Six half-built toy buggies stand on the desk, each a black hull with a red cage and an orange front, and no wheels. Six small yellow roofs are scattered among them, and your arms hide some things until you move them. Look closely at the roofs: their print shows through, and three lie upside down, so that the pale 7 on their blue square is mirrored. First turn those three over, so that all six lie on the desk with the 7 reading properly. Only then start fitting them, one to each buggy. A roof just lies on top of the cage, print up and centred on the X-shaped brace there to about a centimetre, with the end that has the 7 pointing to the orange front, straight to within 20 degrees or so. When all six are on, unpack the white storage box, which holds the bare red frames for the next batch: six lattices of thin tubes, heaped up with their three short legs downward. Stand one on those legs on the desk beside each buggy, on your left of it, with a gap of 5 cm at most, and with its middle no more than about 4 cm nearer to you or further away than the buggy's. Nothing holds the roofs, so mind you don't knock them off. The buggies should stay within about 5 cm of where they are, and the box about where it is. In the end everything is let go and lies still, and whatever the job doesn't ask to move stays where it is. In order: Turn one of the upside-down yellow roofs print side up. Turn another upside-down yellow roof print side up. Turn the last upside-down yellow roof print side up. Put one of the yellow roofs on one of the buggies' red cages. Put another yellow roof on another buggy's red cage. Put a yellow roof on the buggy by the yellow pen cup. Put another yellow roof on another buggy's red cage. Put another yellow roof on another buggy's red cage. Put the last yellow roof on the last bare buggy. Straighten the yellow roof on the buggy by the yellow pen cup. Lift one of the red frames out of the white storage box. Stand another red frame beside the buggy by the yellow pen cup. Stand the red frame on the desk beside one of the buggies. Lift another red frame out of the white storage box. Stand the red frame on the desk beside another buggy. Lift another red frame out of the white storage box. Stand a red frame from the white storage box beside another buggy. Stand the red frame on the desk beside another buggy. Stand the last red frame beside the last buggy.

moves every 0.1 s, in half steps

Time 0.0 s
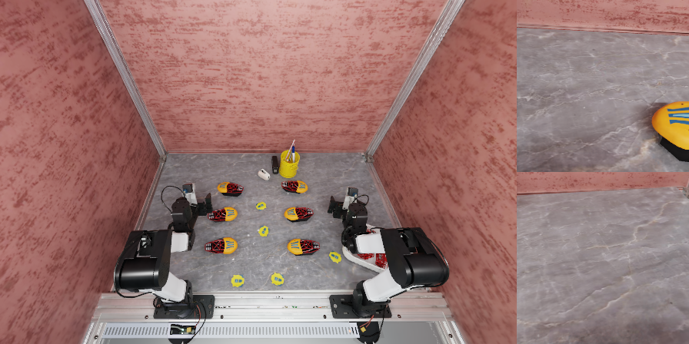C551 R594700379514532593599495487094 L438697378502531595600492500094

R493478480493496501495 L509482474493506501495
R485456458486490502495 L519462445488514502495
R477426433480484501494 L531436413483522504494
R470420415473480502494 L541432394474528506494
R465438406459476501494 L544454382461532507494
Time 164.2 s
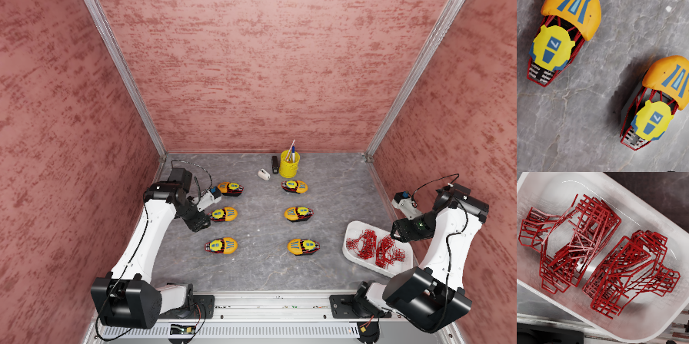C551 R619671325498598518598499519058 L454679337524595520565499424059

R492492496 L503490495
R496496498 L502494496
hold
hold
hold
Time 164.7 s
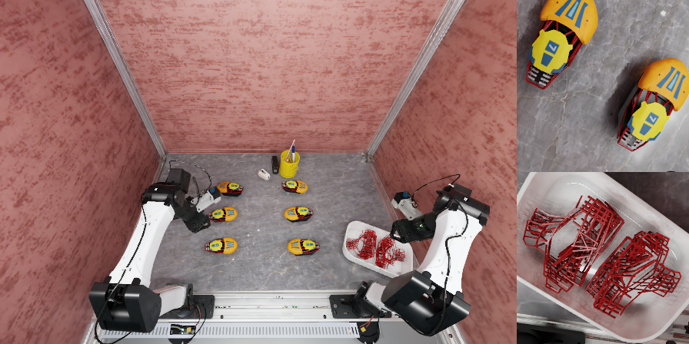C551 R618670325498598519598498520058 L454678337526594521565499424059

R494516508492514496500
R484532516485528494500
R480548520481542487500
R483558520480552483500
R500542513486546483500
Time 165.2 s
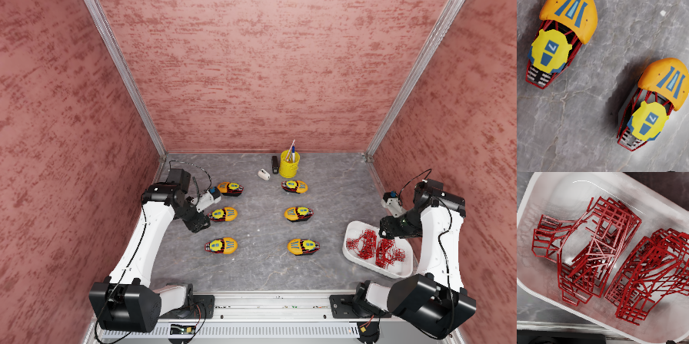C551 R612676327502599510600497508058 L454678337526594521565499424059

R507536515493546480500
R509534516496544477500
R501540517496540477500
R506526513499532483500
R510522512501530483500
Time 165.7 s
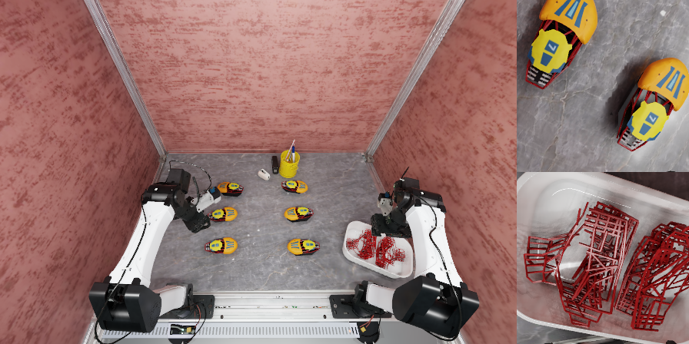C551 R610681330511599506599490489058 L454678337526594521565499424059

R512520511501526483500
R506526510501522483500
R506524510501522483500
R506522510503522482500
R505520512503522482500
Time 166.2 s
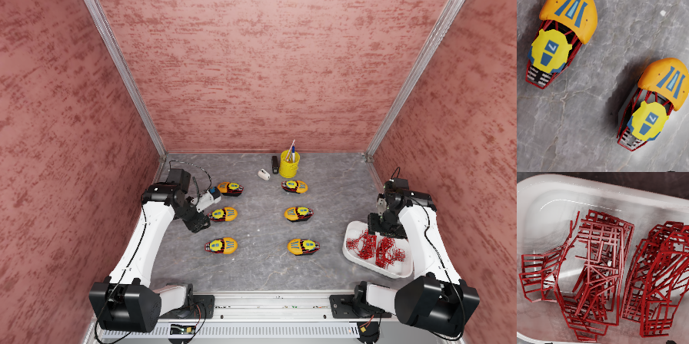C551 R609684331517598505596484479058 L454678337526594521565499424059

R508518509503518485500
R511514507502514487500
R514510504501510489500
R513508502501506492500
R511508504501504492500
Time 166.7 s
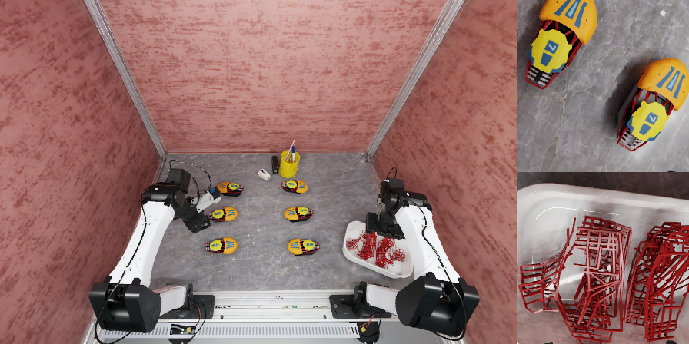C551 R609685332520598505595482474058 L454678337526594521565499424059

R510508502499504493500
R510508502499502493500
R507504502
R504504502
hold
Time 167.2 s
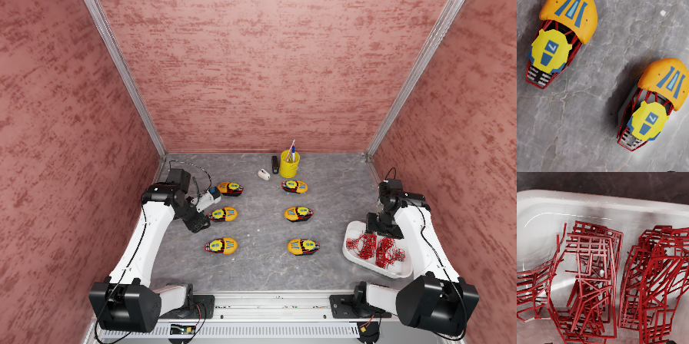C551 R610686332524597506594479472058 L454678337526594521565499424059

hold
hold
hold
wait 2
R503530495
R508560491502500499500
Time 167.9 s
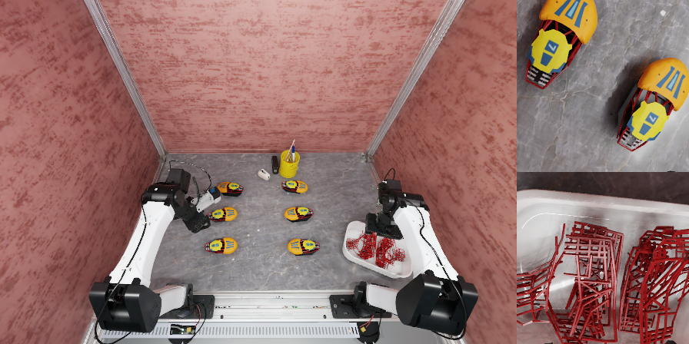C551 R610689331524597504594478473058 L454678337526594521565499424059

R506554492
R508544504510500497500
R511538517516500497500
R512542514513500497500
R510540512510500497500
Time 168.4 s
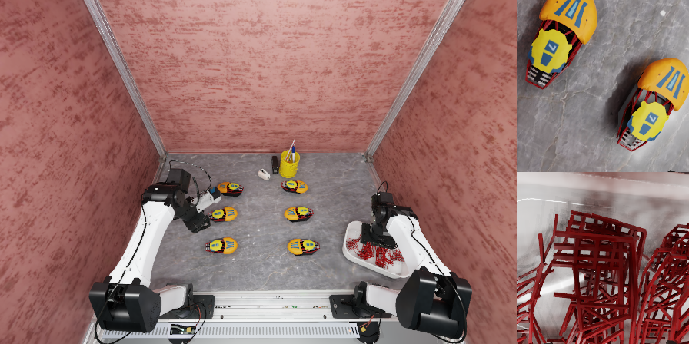C551 R610701329524597502594478473058 L454678337526594521565499424059

R509528516510500497500
R509522516509500498500
R507516515509500498500
R508514512506500498500
R506508510
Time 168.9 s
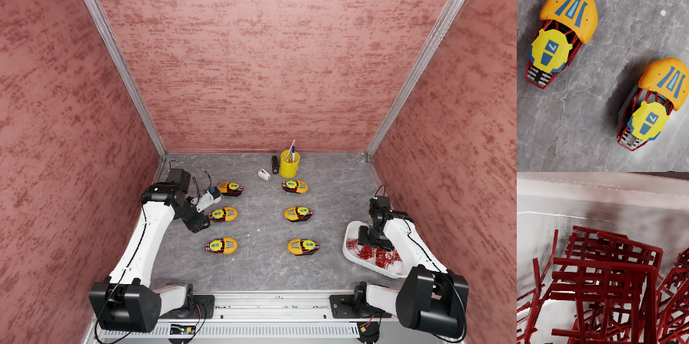C551 R611706330524597505594478472058 L454678337526594521565499424059

R509502511
R508500509503500500494
R507498505503500500494
R505496503503500500489
R505496503502500499489
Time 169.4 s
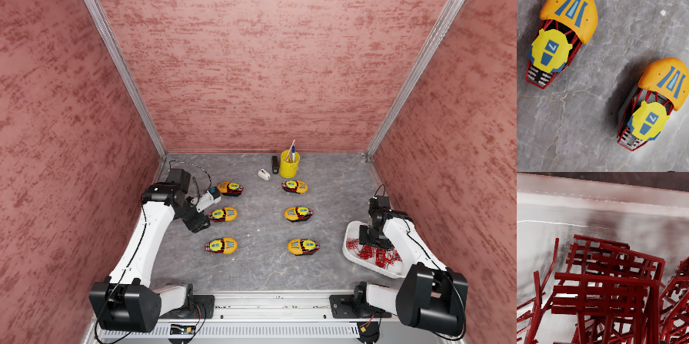C551 R611707331524597506593478472046 L454678337526594521565499424059

R505496503502500499489
R504496502502500499489
R503498503500500500489
R503498503500500500489
R501498502500500500489
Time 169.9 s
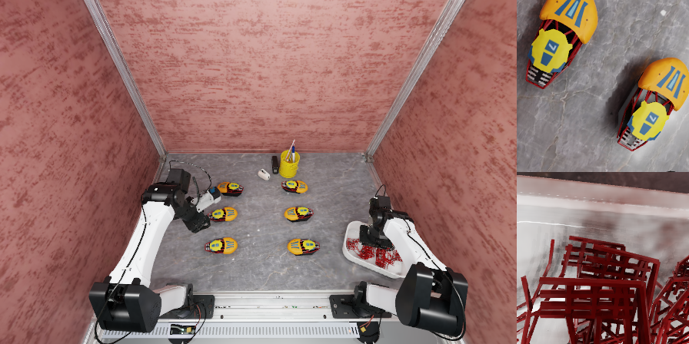C551 R612707331525597506593478472035 L454678337526594521565499424059

R500498503501500502494
R500498503501500502494
R500476503500500500494
R500456503502500499504
R497416503503498500500
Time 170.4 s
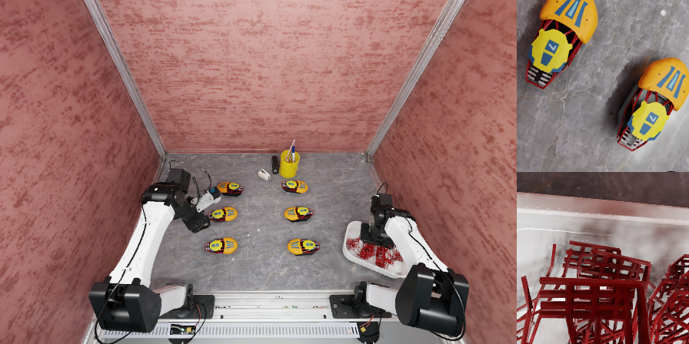C551 R612703332525597508593478472035 L454678337526594521565499424059

R493390495
R458386481501498507500
R423398465500498513500
R399438452494498515500
R395468447491502518500
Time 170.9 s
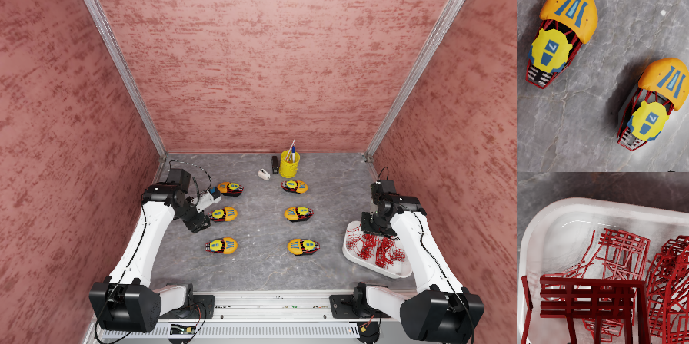C551 R602684333522597514596482476035 L454678337526594521565499424059

R403484451492506515500
R434490462495510512500
R434486469498512513500
R427486473499512511500
R410484471500508513500
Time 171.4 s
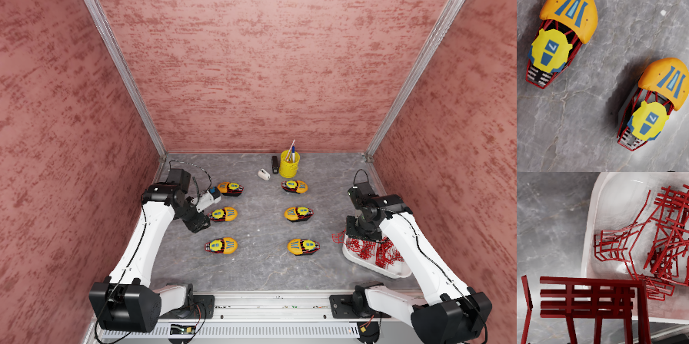C551 R587682328516598512597487479035 L454678337526594521565499424059

R432488476499510511500
R437492475498514510500
R431496474495512510500
R413496471495508510500
R437496478495510510500
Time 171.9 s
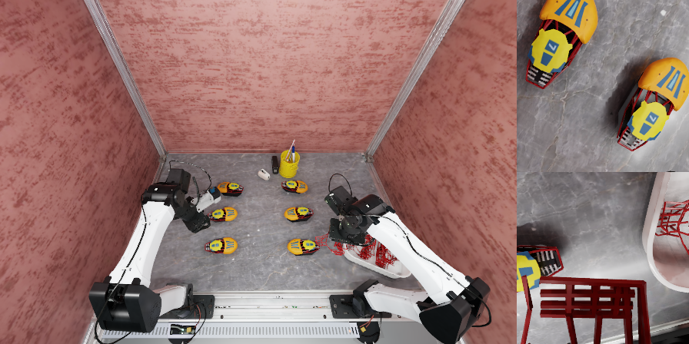C551 R573681325511599512598491480035 L454678337526594521565499424059

R438496479494512508500
R431496477494512508500
R414498473494508508500
R435498476495510507500
R438500479495512507500
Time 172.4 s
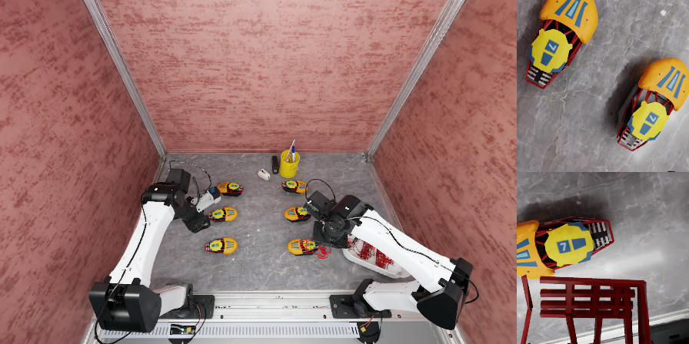C551 R559681321508599509598494480035 L454678337526594521565499424059

R431502480495510507500
R413504477494508508500
R432504482495508507500
R435514482495508507500
R432522482495508507500
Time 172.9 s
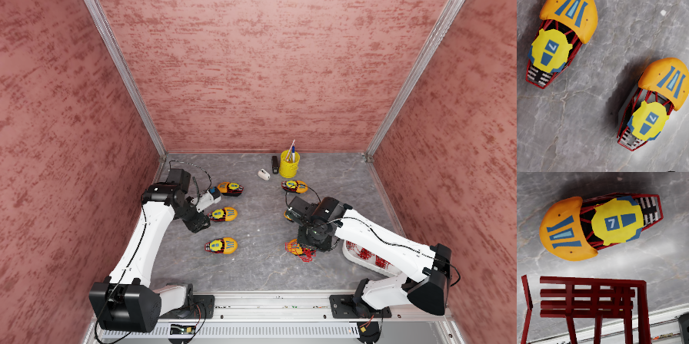C551 R545684318506600506597496478035 L454678337526594521565499424059

R418532478492506506500
R436524483495506507500
R435526485495506507500
R433530483495506507500
R424538481494504505500
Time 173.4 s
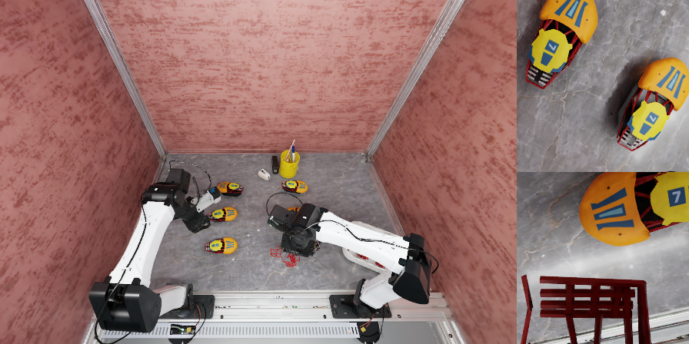C551 R533690316505600503597496478035 L454678337526594521565499424059

R438534482494504505500
R446526486495504504500
R451518486497506505500
R453518485495504504500
R460518484494504502500
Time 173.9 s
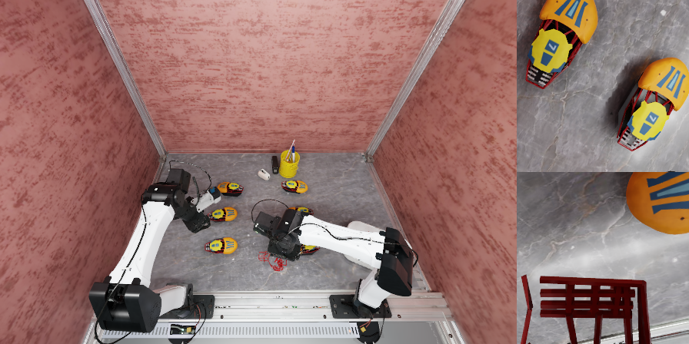C551 R523696314503600501597497477035 L454678337526594521565499424059

R469514485
R473510486
R477510485
R478510487
R480510486
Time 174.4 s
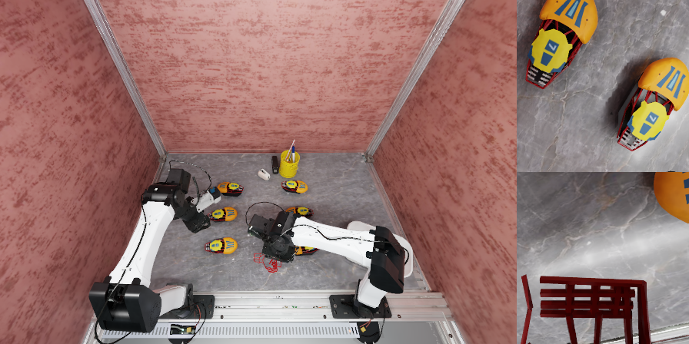C551 R519699314503600500597497477035 L454678337526594521565499424059

R478510487
R484506487
R490504488
R494500490
R495500488
R495500488
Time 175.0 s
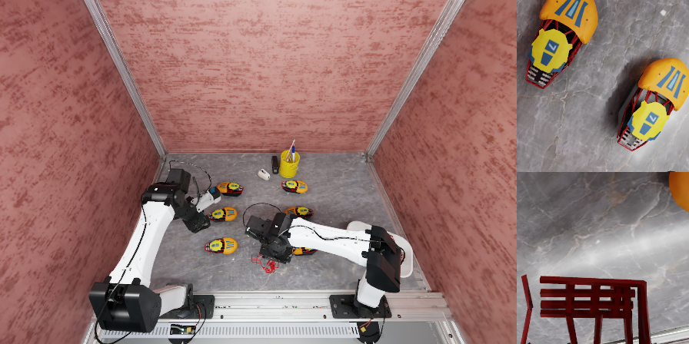C551 R517700313502600500597498476035 L454678337526594521565499424059

R495500488
R497502490
R500502494
R505502496
R503500497
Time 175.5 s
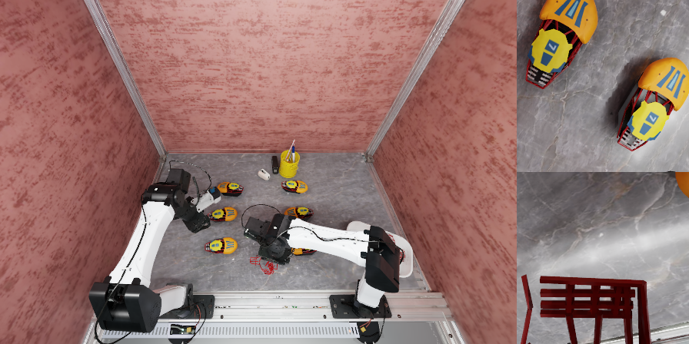C551 R516700312502600499597498476035 L454678337526594521565499424059

R504500499
R504500499
hold
hold
hold
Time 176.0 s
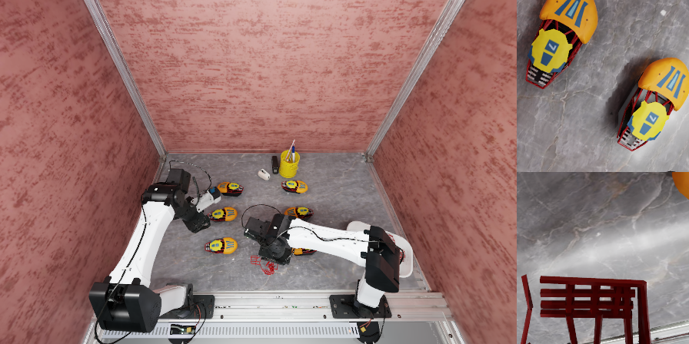C551 R517700312503600499597497476035 L454678337526594521565499424059

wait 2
R502528499
R503556500499498498500
R504576499
R500580500
R494566502
R488554505501498507500
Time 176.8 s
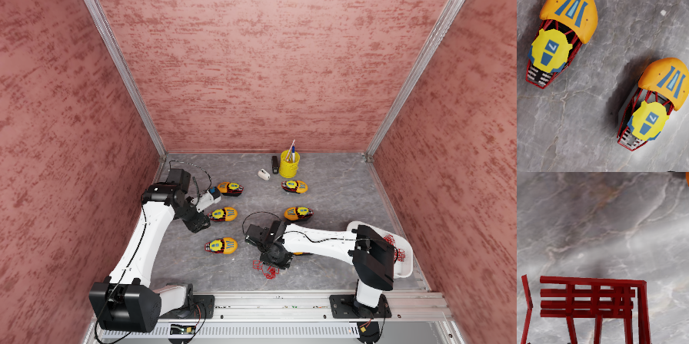C551 R519711311506600497597493476035 L454678337526594521565499424059

R488542505501498507500
R493538504502498506500
R495532504
R500528503
R498522501
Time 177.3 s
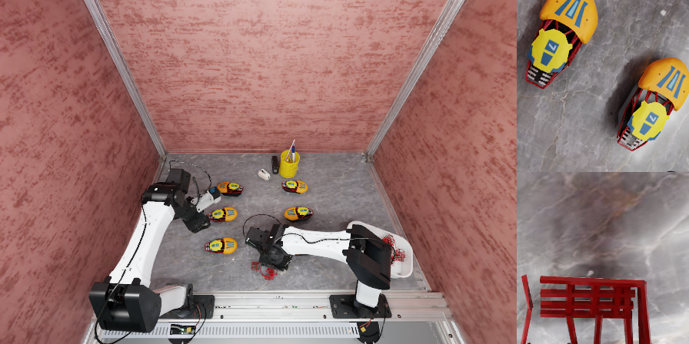C551 R517716312503600498597496476035 L454678337526594521565499424059

R501518502
R503514500500500500518
R503512500500500500518
R504512499500500500512
R504512499
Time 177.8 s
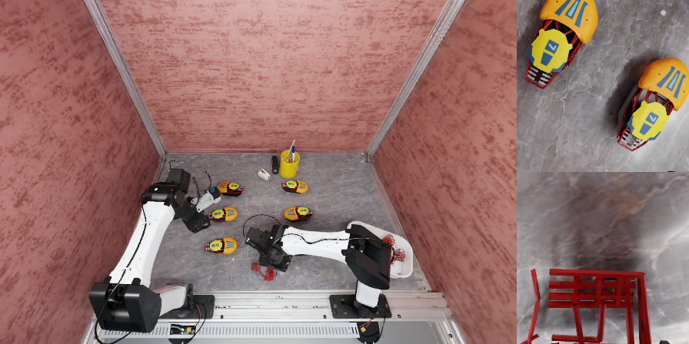C551 R517717312503600498597497476051 L454678337526594521565499424059

R504510499
R503506500
hold
hold
R501480502 L516504494494496500500
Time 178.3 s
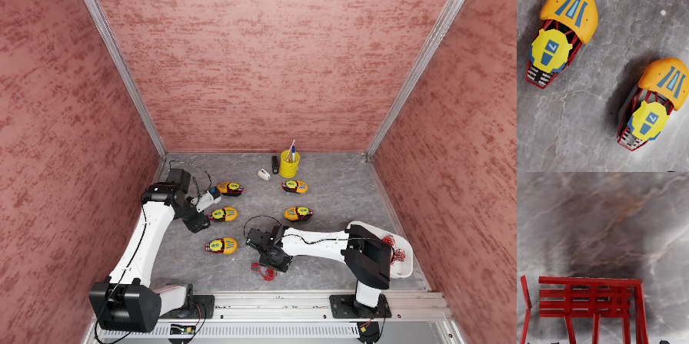C551 R517718312502600498597497476051 L454678337526594521565499424059

R503458500 L531508487492492499500
R520434502 L544514481486488499500
R532412504497500503500 L552518477483486499500
R539406506 L543518479484482500500
R560416509498502507500 L541518481483482501500
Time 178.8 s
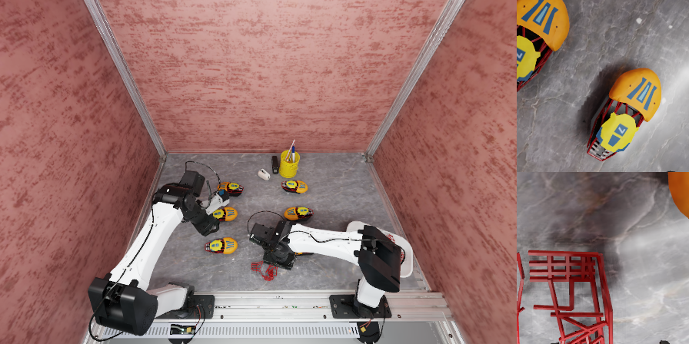C551 R521710312503600497597497476051 L463680333526595516568494427059

R576434509497502505500 L540520482484480503500
R592450506495500504500 L544522481484480503500
R572466499 L531518487487482503500
R571474497495498504500 L531518490487482503500
R575476499497498505500 L533518490488482505500
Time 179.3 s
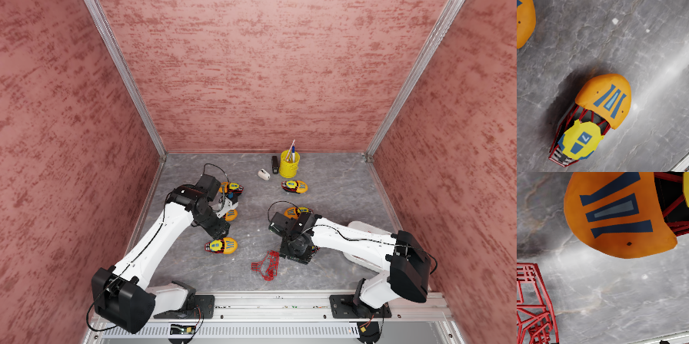C551 R535703314500600495596499473051 L470682330523597509574488433059

R589474500496498508500 L542518485488482505500
R568472503499498508500 L533514490493486504500
R565474500501496507500 L532514491491482505500
R570478499501494507500 L535516492491482505500
R587478500499496508500 L544518487490482506500
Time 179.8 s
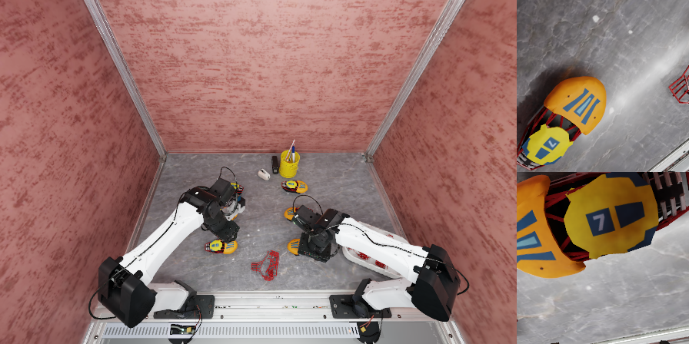C551 R550700316495600495595503470051 L478685326520598504579486440059

R568478500500496506500 L535512492494486505500
R566480497501494507500 L535510494495484507500
R569482494502492506500 L537510495495482507500
R587480497504496507500 L546510492495482507500
R564480495502494506500 L540504498498486504500
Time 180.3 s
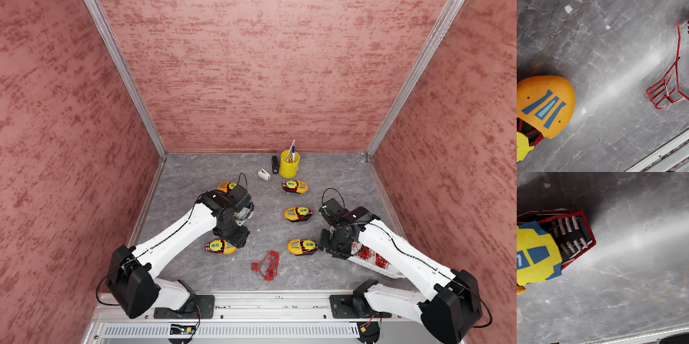C551 R565697318491600498594508466051 L485689322516599499583486446059

R563480494502490506500 L538502499500484503500
R567484493502488506500 L543502498500482506500
R584480497506492508500 L550506494498482507500
R562482492505490506500 L540504498500486506500
R558482491507486505505 L537504497500484506500
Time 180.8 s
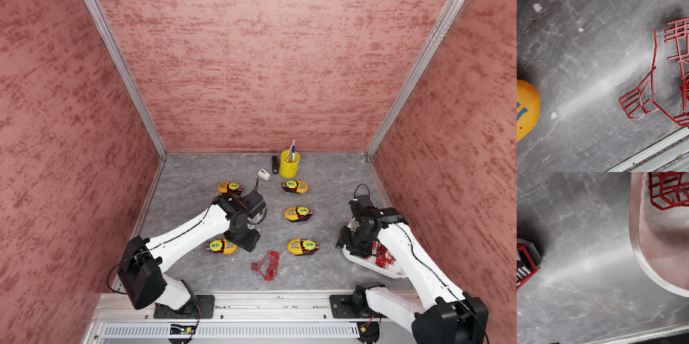C551 R580695320488599500593511464052 L493691319513599497587487452059

R559482492505486506505 L540504495501482507500
R577478498509492508500 L549506493501482507500
R554478499511488507500 L539506493501486507500
R551474501514484504500 L537506495501484507500
R555470509517484504500 L540506495504484507500
